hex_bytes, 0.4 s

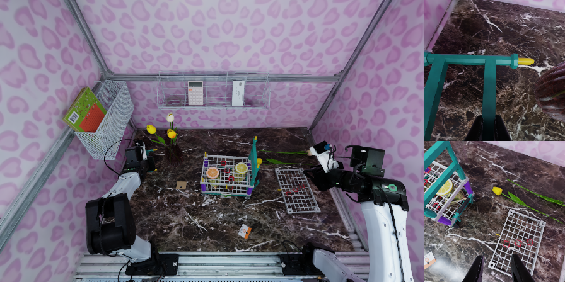R 346 583 334, -30 71 64, 91 0 42, 28. L -337 770 503, -15 68 72, 98 1 20, 12. Camera 886, -1 77 63, 100 1 0

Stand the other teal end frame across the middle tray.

800800800800800800B1C69F8146608257E4791FFF
